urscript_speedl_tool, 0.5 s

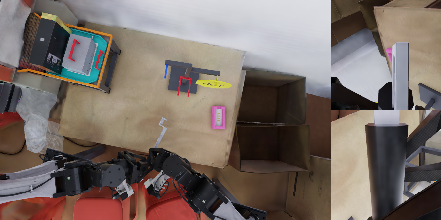R -42 770 -98, -63 70 34, -63 -71 31, 20. L -66 765 -135, 76 65 3, -62 71 34, 50. Camera 1010, 0 100 6, 100 0 0

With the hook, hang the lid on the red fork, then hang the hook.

speedl(in_tool([0.000, 0.000, 0.000, 0.00, 0.00, 0.00]), a=5) # right
rq_move(253) # right
speedl(in_tool([0.001, 0.001, 0.001, 0.00, 0.00, 0.00]), a=5) # left
rq_move(117) # left
